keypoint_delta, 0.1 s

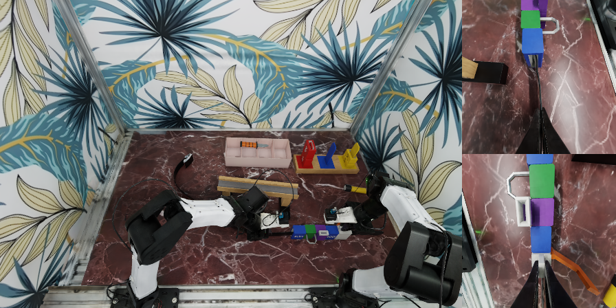R 398 788 323, -21 98 -1, 1 1 100, 8. L 141 824 318, 61 79 -4, -5 -1 -100, 3. Camera 865, 1 77 63, 100 -1 0

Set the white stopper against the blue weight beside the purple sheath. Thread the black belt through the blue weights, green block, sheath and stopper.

R500500500500500508500500492 L538502503501500512499500503
